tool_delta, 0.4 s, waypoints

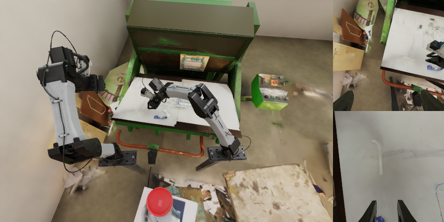R -123 862 481, -55 83 -5, 37 30 88, 29. L -345 542 412, -2 88 48, 100 0 5, 92. Camera 1021, -1 89 46, 100 1 0

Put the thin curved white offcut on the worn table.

R527489493502506496501 L500500500500500500500
